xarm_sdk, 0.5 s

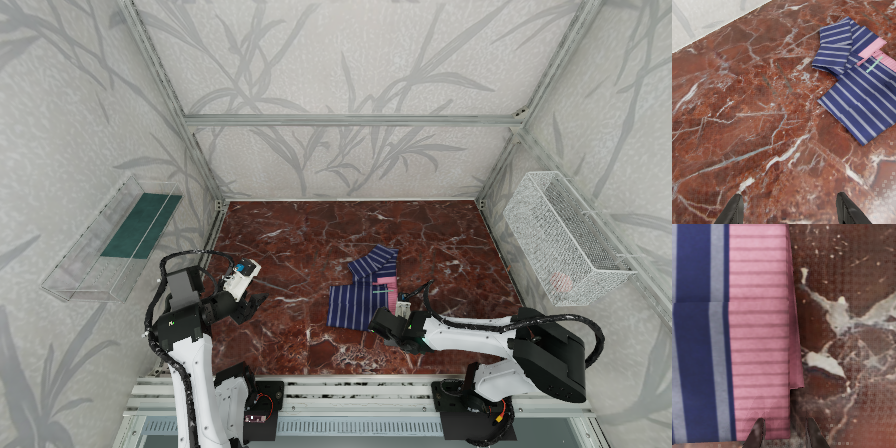R 170 -132 20, 41 -8 -91, -11 -99 3, 22. L 205 263 232, 65 -47 -60, -62 -78 -5, 55. Camera -114 49 887, 63 1 -77, 1 -100 -1
right.set_servo_cartesian([170.1, -132.4, 19.6, 177.9, -24.7, -5.4])
right.set_gripper_position(201)
left.set_servo_cartesian([205.4, 263.0, 232.3, -175.3, -53.0, -42.1])
left.set_gripper_position(504)

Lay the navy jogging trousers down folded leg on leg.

right.set_servo_cartesian([167.1, -128.5, 16.2, 178.8, -23.1, -5.7])
right.set_gripper_position(0)
left.set_servo_cartesian([205.5, 263.1, 232.4, -175.2, -53.1, -42.3])
left.set_gripper_position(505)
